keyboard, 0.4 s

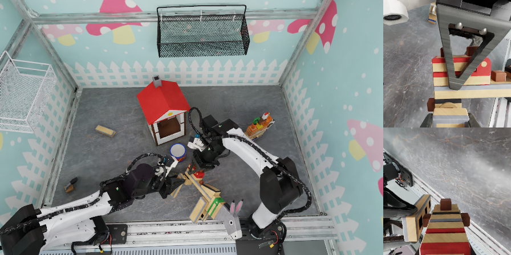R 23 840 300, -55 74 -39, 72 66 22, 31. L -32 838 274, 82 46 35, 52 -33 -79, 31. Camera 986, 1 86 51, 100 -2 0

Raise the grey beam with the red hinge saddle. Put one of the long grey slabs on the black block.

R> x31 L> x31
